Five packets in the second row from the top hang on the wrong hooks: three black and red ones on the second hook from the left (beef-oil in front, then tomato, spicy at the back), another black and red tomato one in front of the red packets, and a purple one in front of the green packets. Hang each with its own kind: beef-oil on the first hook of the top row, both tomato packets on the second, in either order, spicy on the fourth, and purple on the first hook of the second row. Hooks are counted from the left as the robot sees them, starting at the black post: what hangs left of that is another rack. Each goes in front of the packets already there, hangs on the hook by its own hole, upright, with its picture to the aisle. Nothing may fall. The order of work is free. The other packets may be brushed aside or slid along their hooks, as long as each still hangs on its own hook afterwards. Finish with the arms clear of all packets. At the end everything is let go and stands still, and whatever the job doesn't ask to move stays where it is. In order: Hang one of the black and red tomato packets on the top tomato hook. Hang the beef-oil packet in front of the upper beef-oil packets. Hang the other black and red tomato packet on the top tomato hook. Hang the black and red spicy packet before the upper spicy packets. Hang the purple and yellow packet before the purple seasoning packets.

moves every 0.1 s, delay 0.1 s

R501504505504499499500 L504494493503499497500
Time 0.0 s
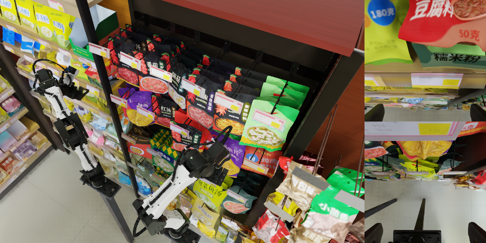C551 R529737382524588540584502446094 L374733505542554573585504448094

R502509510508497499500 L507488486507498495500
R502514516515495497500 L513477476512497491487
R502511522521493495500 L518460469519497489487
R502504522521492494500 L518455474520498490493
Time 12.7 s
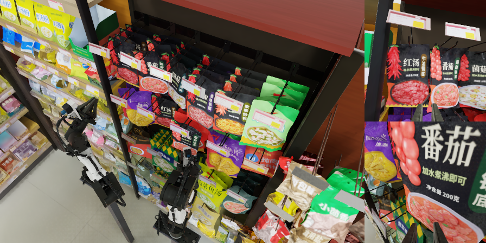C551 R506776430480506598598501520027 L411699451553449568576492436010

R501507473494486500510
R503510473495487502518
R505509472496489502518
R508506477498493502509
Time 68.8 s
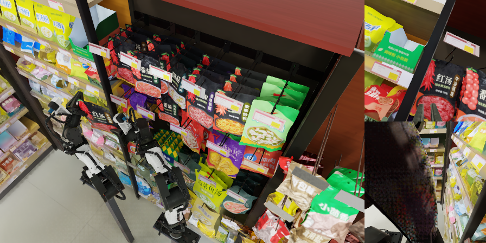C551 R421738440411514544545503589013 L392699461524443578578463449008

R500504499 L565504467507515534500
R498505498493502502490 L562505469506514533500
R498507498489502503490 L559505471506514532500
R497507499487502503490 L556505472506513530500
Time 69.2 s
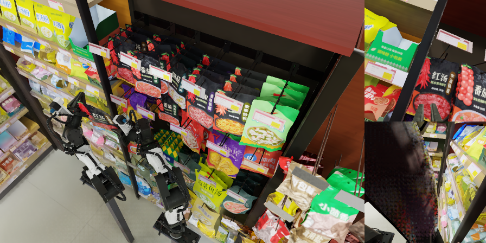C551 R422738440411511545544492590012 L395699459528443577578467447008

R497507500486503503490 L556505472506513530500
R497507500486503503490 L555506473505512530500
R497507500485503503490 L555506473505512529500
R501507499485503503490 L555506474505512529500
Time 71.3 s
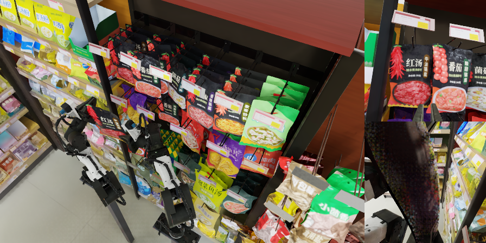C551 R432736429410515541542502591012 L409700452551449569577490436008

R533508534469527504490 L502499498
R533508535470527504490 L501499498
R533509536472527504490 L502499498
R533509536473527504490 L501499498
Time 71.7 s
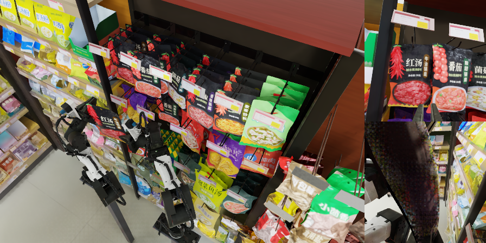C551 R433736428410516540541506591011 L409700452551449569577491437008

R532510537474528504490 L502499498
R532510537474528503490 L501499498
R532510537475528503490 L502499498
R532510537475528503490 L501499498
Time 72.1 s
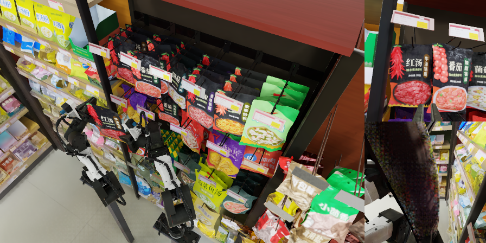C551 R433736428410516539541507591011 L409700452551449569577492437008

R532510537475528503490 L502499498
R532510537475528503490 L501499498
R532510537475528503490 L502499498
R532510537475528503490 L501499498
R532510537476528503490 L502499498
R532510538476528503490 L501499498
R532510538476528503490 L502499498
R500500500500500500490 L501499498
L501499498
R503501503 L501499498
R503502503494503501490 L501499498
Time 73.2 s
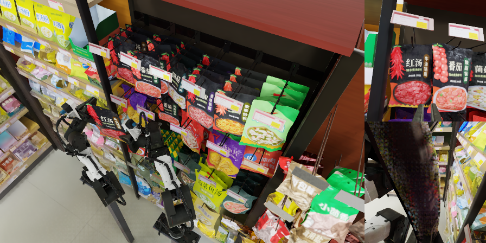C551 R433735428410516540541501591011 L409699452551449569577492437008

R503503503492503502490 L501500498
R503503502490503502490 L501500498
R503504502490503503490
R503504502489503503490
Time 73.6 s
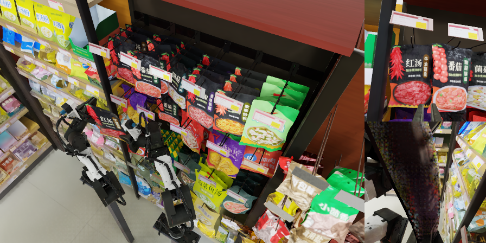C551 R433735429410515540541498591011 L409699452551449569577493437008

R507504501489503503490
R511504500489503502490
R517504497489503502490
R523504495488503502490
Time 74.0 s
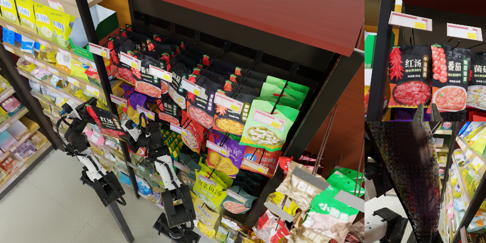C551 R434734428409514540540497592011 L410699451552449568577495437008

R528505494487503503490 L498501502498501497500
R528511495485503502490 L495502505497501495500
R523525500479504500490 L491500507497500493500
R522538505473506498490 L489499507497499492500
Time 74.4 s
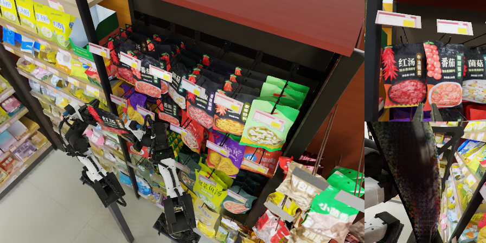C551 R438724424408505538537484592011 L413700449556451566576500435009

R522544507470507498490 L489499507497499492500
R525546511468510498490 L490498507497499493500
R527548516466513497490 L491498506498499493500
R525550520464515497490 L491497505499499494500
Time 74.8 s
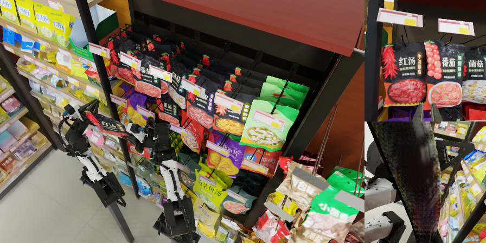C551 R439722419405503530529478593011 L412700450555451567576497435009

R525551522463516497490 L493497504499499496500
R526552522462516497490 L496498502
R527553521462516497490
R524553522461516498490 L501498498
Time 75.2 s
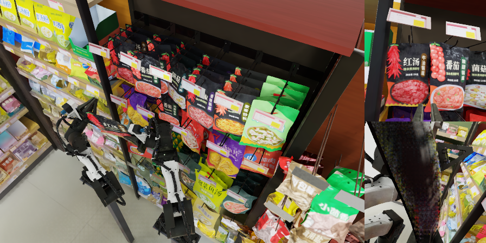C551 R441721419405502530529476593011 L410700451553450568576492435009

R521554522460516498490 L501499498
R519554523460516498490 L502499498
R519553524460517498490 L502499498
R519553524460517498490 L502499498
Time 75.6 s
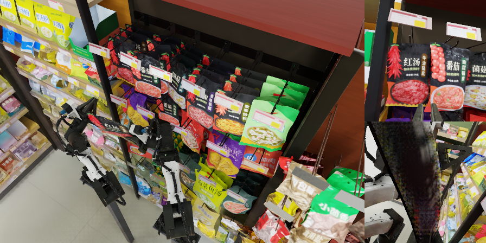C551 R442722418405503530528476593011 L410700451553450568576491435009

R520553524460517498490 L502499498
R517551522461516498490 L502499498
R512544518465513499490 L502499498
R508537514469511499490 L502499498
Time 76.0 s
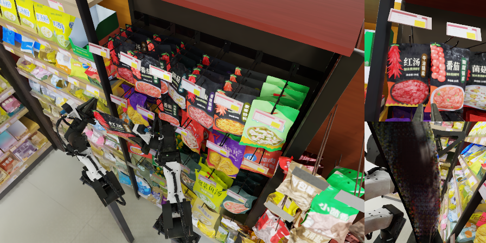C551 R445727421407506536534486593011 L410700451553450568576491435009

R506531510474508499490 L502499498
R504525506479506499490 L502499498
R503519501484503499490 L502499498
R501514498489501499490 L502499499
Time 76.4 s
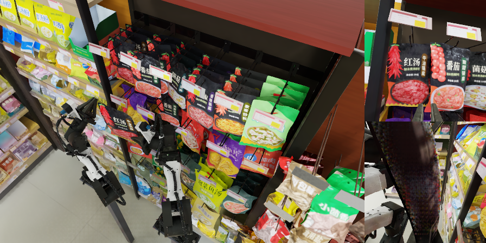C551 R447733424410513541542503591011 L410700451553450569576491435009

R500510497493500499490
R499506497496499499490
R499503497 L502499498
R499500498 L502499498
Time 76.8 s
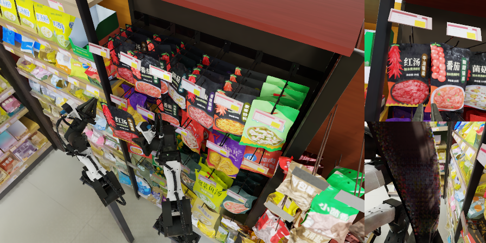C551 R447736424410516541543508590011 L410700451553450569576491435009

R499498498 L502499498
R499497499
R499496499
R499496499
R499496499
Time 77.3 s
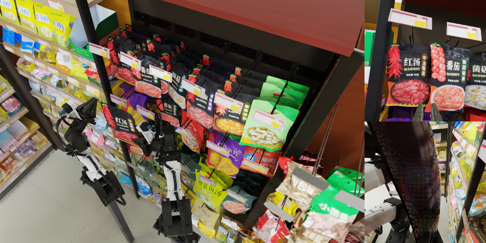C551 R447736424410517541543509590011 L410700451553450569576491435009

R499496499
R499496499
R499496499
R499496499
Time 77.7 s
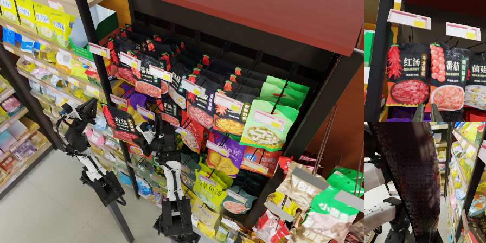C551 R447736424410517541543508590011 L410700451553450568576492435009

R499496499
R499496499
R499496500
R500497500
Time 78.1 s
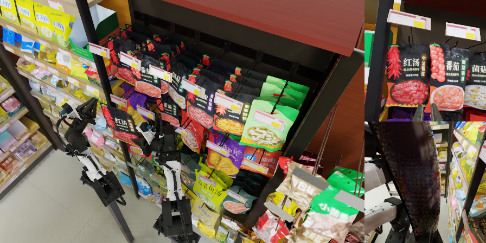C551 R447736423410517540542508591011 L410700451553449568576492435009

R500497500
R499495508499504502490
R498493516496507503490
R496489529492513505490
R494485540489518507490
R492482546489521507490
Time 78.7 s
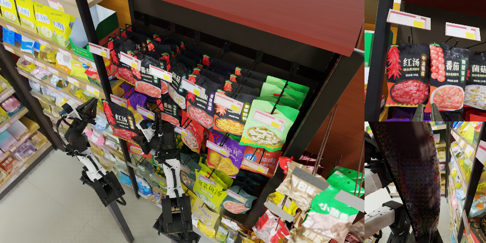C551 R446734428412516544546515587011 L410700451553450568576492435009

R491480549489522507490
R488479549492519506490
R485479548494516505490
R491485536497513503490
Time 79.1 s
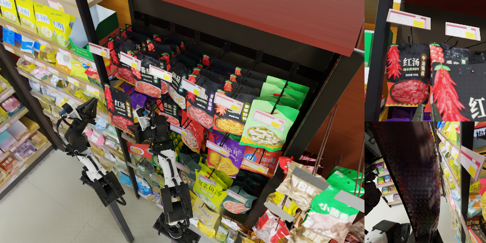C551 R440730441417517552555526579011 L410700451553450568576492435009

R490485534498512502490
R489484533498511502490
R489485529499510502490
R490490527497509501490
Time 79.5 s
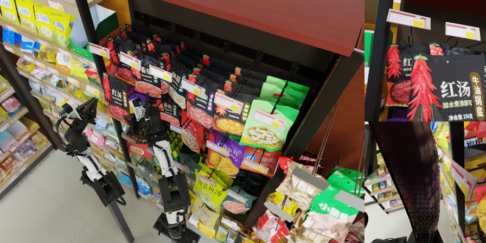C551 R435725450419516557559527576011 L410700451553450568576492435009

R493495524496509501490
R493494525496509501490
R494496521497508501490
R496498516497508500490
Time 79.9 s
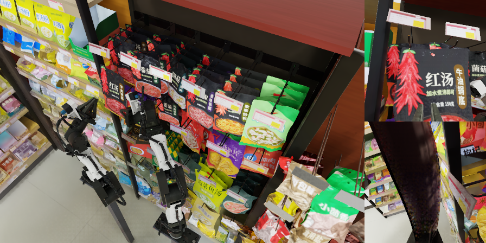C551 R432723456421516559561529574011 L410700451553450568576492435009

R497498514497507500490
R498497514497507500490
R498497514498507500490
R498498514498507500490
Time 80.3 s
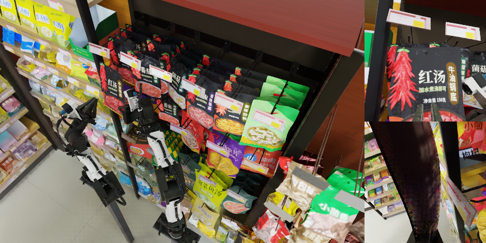C551 R430721459422517560562530572011 L410700451553450568576492435009

R497499513497506500490
R498499512497506500490
R500499510498506500490
R501500508498506500490
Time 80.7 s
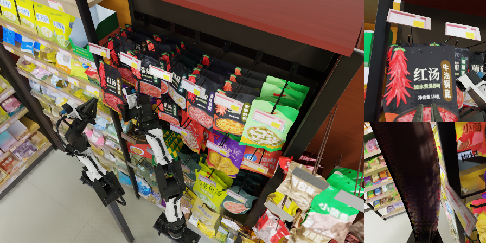C551 R429721461422518561563531571011 L410700451553450568576492435009

R501501507499506501490
R501500506499505501490
R501500506499505501490
R502500506499505500490
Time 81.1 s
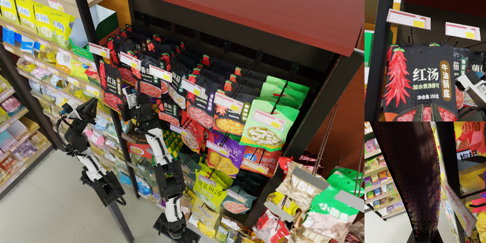C551 R429721461423518562564531570011 L410700451553450568576492435009

R501500506500504500490
R501500504500503500490
R501499503
R501497501
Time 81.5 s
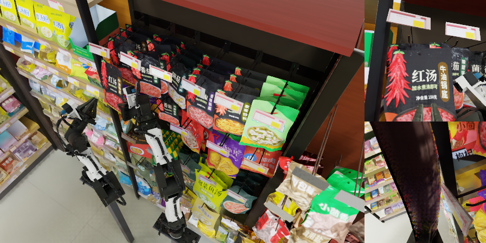C551 R430722462425519564566532568011 L410700451553450568576492435009

R500497500
R500497499
R500498499
hold
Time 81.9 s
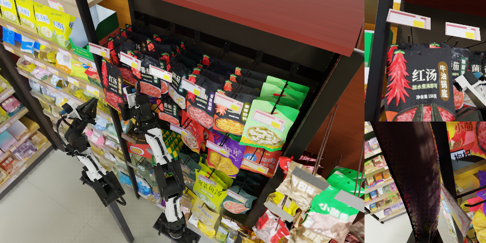C551 R430722463426519564566532568011 L410700451553450568576492435009

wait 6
R502493501502500500490
R504488504503500499490
R507481507505500498490
R508480509505500497490
R508486509504501495490
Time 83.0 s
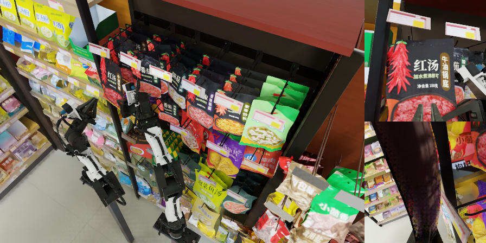C551 R430713464426514565566528570011 L410700451553450568576492435009

R508492508502502494490
R507500508501503493490
R507504510501504493490
R508510515504504492490
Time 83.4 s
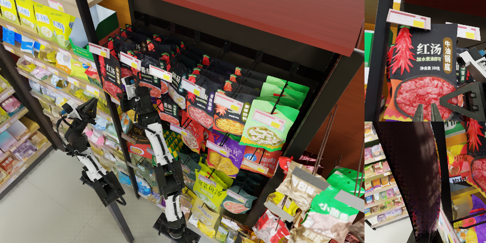C551 R431707465427512567568523570011 L410700451553450568576492435009

R510512518508504491490
R511513521510505490490
R512511523513505491490
R512508523514506492490
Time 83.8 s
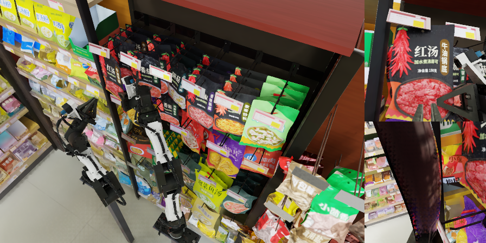C551 R433709469429514569570513570011 L410700451553450568576492435009

R512507523515506492490
R508508520512507494490
R504511517510507495490
R500513514508508497490
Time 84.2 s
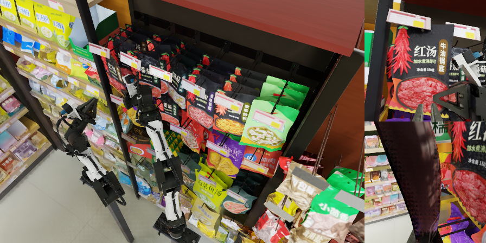C551 R435708474433509574574502567011 L410700451553450568576492435009

R499515514506508498490
R495517513504509499490
R494518512504509499490
R494519511503508499490
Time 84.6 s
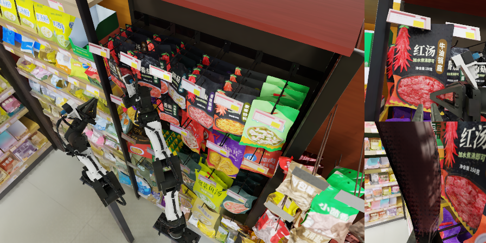C551 R435708476439504579579498561011 L410700451553450568576492435009

R493519510503507499490
R494517509502506499490
R494517507501504499490
R493517506501504499490
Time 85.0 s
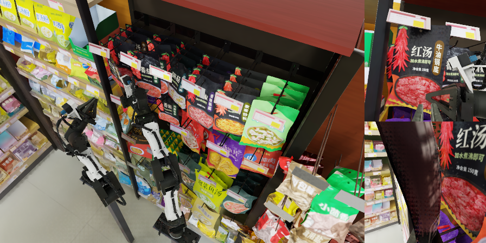C551 R434709478444501583583497556011 L410700451553450568576492435009

R492517506501504499490
R491518507501504500490
R490518507501504500490
R489518507501504500490
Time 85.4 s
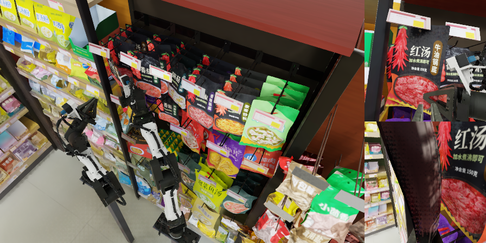C551 R433709480446499584584498554011 L410700451553450568576492435009

R490518507501505500490
R490518507501505500490
R490518507501505500490
R491517507501506499490
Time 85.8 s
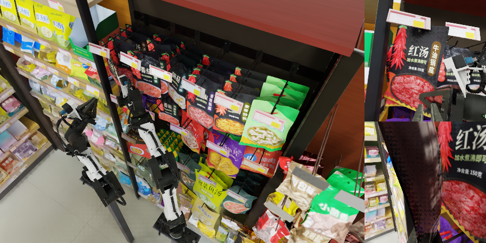C551 R430709481449496586586499551011 L410700451553450568576492435009

R491517508501506499490
R490516509501505499490
R490514510501505499490
R492514508500504498490
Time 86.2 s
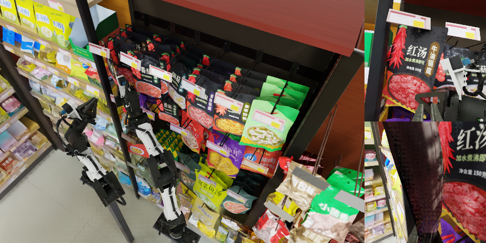C551 R428709482452493587588501548011 L410700451553450568576492435009

R492512508499503498490
R492510509499503498490
R492510509499503498490
R492509508499503499490
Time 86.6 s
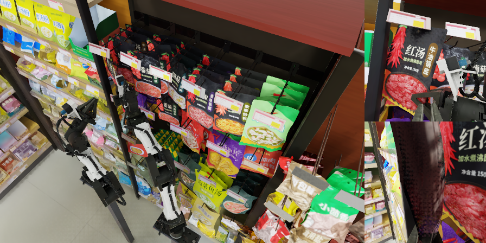C551 R427709484453492588588502547011 L410700451553450568576492435009

R493508507499503499490
R494508506499502498490
R495509505499502498490
R496508504499502497490
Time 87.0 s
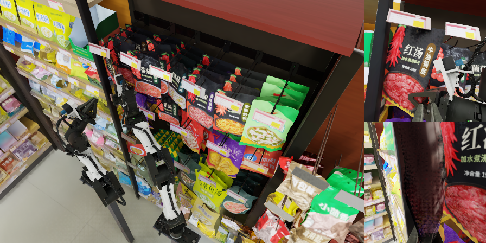C551 R426709485453492588588503547011 L410700451553450568576492435009

R497509503499502497490
R497509503499502497490
R497509503499502497490
R497509503499502497490
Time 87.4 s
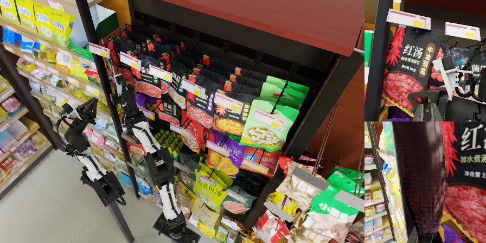C551 R426709485454492588589503546011 L410700451553450568576492435009

R497508502499501497490
R498508502499501497490
R498508501499500497490
R498508501499500497490
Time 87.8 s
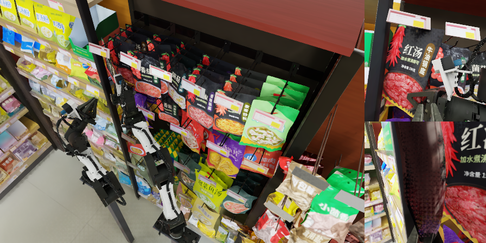C551 R425709486455492589589503545011 L410700451553450568576492435009

R498508501
R498508501
R498508501
R498508501
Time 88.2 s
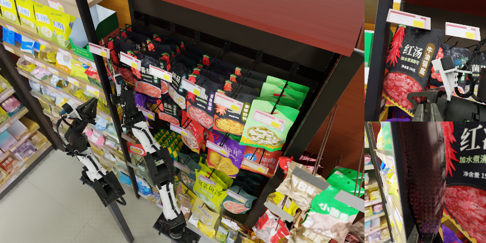C551 R426709486456492589589502545011 L410700451553450568576492435009

R498508501
R498508501
R498508500
R498507500
R498506500
R498506500
R498505499
